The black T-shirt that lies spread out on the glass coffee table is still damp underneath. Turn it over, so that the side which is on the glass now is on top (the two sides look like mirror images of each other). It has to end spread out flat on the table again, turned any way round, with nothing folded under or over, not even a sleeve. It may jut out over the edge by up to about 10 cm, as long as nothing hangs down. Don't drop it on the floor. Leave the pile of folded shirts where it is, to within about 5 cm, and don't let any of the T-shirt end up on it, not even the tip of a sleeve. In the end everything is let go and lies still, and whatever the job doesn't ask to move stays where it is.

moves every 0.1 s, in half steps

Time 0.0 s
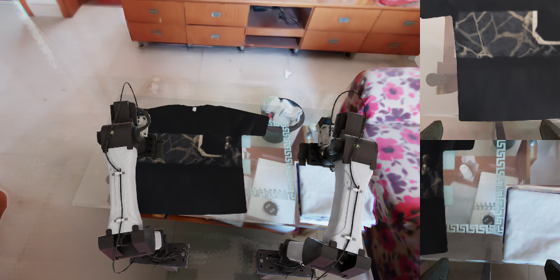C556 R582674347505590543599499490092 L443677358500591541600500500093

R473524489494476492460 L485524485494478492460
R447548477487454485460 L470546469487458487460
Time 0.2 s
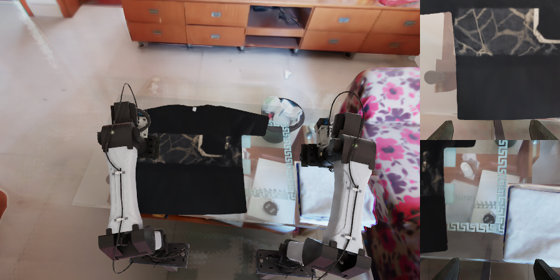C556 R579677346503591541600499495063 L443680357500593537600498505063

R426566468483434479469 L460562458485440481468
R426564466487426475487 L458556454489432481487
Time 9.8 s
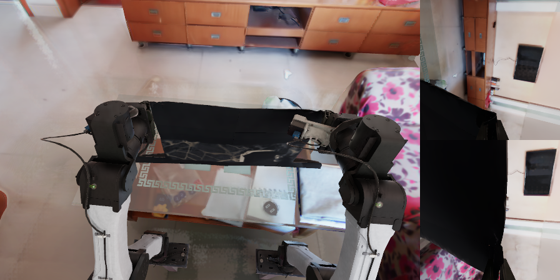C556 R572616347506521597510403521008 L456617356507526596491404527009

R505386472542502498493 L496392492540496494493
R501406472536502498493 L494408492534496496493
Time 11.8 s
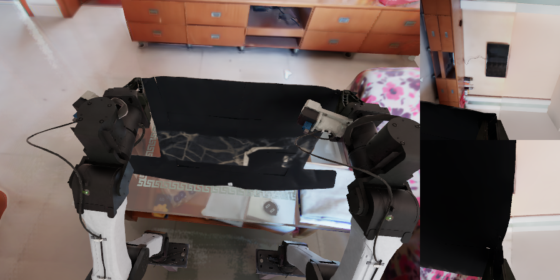C556 R572598344507497600508400497008 L456598355506503600489401504009

R502502502 L498506504
L498504504
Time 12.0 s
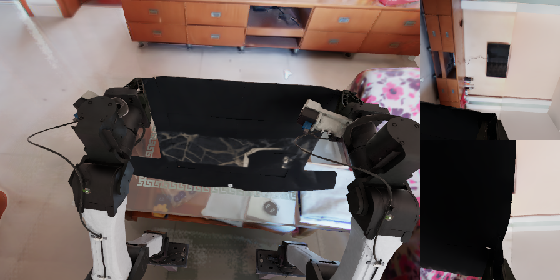C556 R572598344507498600508400497008 L456599356506503600489401504009

hold
hold
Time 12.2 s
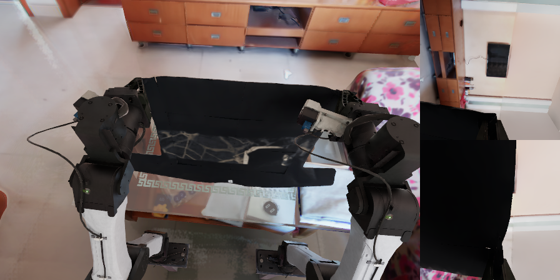C556 R572598344507498600508400497008 L456599356506503600489401504009

hold
hold
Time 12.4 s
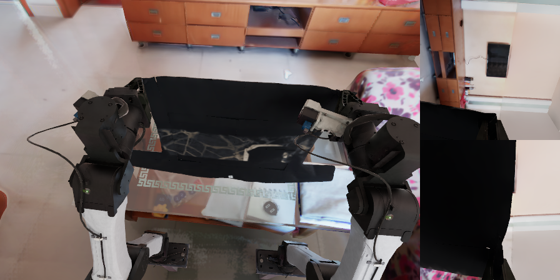C556 R572598344507498600508400497008 L456599356506503600489401504009

hold
hold
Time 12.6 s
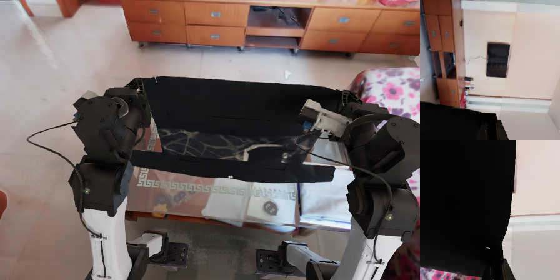C556 R572598344507498600508400497008 L456599356506503600489401504009

R498500464 L496502464
R496500428 L495502430
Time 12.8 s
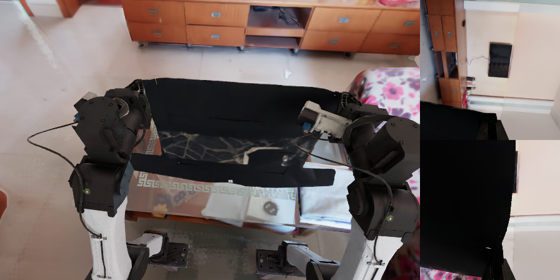C556 R572600343507501600509400500008 L456601355506507600489401507009

R492494370 L492492370
R489482324510500500493 L485478323510504498493
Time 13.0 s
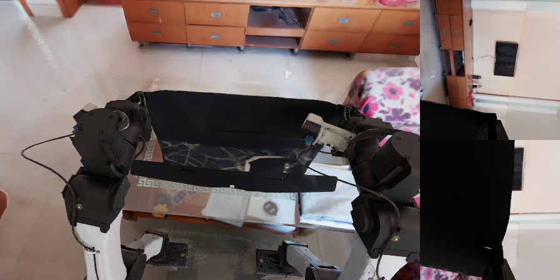C556 R573601333510504599509400503008 L457603345508511599491401511009

R483474365514496499493 L477468359516496497493
R488476386514496501493 L482466375518494497493
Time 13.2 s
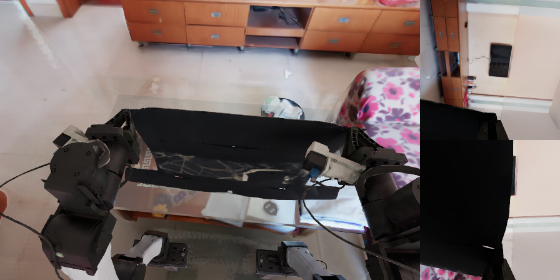C556 R569598318503498600508400497008 L453600331504504600488401505009

R505494404506506502493 L506486388508504502493
R512526417498510502493 L516520411498508504493
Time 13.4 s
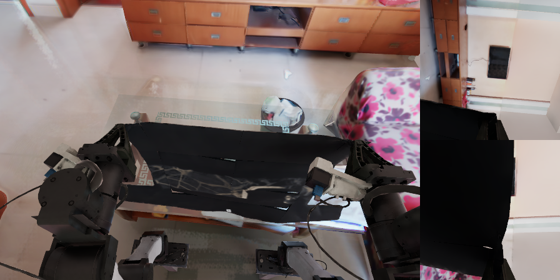C556 R569599310504498600509400498008 L453601322504505600487401506009

R508538421500508500493 L508530421500506504493
R506578454490506500493 L502570454492504502493
